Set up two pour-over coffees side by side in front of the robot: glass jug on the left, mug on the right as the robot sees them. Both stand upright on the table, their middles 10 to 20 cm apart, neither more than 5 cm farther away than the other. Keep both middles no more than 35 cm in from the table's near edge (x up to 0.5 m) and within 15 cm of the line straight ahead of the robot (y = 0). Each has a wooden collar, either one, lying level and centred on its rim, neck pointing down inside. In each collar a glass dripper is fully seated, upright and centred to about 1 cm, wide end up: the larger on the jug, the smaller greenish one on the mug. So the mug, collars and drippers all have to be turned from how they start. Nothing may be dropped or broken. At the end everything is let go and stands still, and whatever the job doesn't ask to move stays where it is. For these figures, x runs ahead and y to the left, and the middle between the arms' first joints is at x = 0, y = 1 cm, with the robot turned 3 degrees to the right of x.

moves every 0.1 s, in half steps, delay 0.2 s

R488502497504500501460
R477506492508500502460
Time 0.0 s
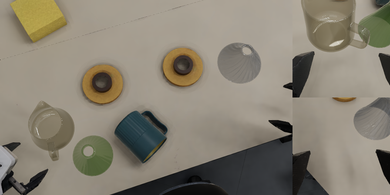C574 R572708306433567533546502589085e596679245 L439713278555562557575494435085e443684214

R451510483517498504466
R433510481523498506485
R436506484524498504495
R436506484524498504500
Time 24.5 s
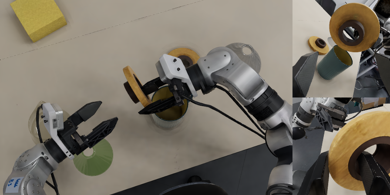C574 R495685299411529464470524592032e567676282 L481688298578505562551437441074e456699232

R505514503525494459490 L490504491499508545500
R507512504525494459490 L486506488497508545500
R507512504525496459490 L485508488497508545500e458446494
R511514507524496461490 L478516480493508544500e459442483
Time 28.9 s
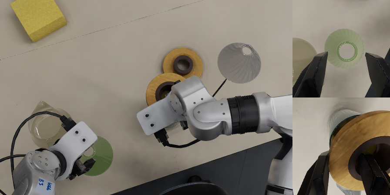C574 R517704300494599511454488588032e559650286 L469709280535588531568499426049e438670227

R502518492 L502512500e500496500
R501518494 L502510500e498492500
R501520494 L506508500
R501514496 L507506498
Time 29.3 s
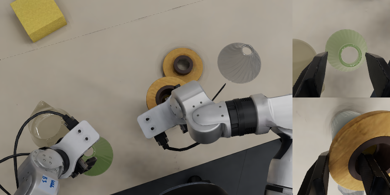C574 R517707299494599511454488588032e559653287 L469711281534589532568500427049e439672228

R501512496 L505504497
R501512496 L505502497
R503512497 L505502497
R502508499 L505502497
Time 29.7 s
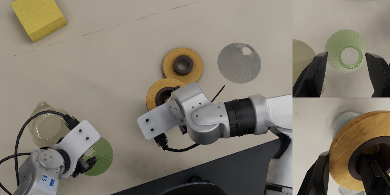C574 R517709299494599511454488588032e559654287 L470712281534589532568500427049e439671228

R502504499 L505502497
R503504497 L505500497
R503506497
R503504497
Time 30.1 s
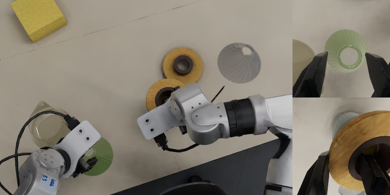C574 R516709299494599511454488588032e559654287 L470712281534589531568500427049e439671228

R503504497
R503502497
R500502498
hold
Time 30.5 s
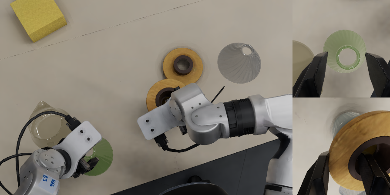C574 R517709299494599510454488588032e559655287 L470712281535589531568500426049e439671228

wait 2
R500500500498500501518 L500500500500500500460
R500500500498500500518 L500500502500500500460
R500500500500500500515 L500500500500500500467
L500500500500500500469
L500500500500500500469
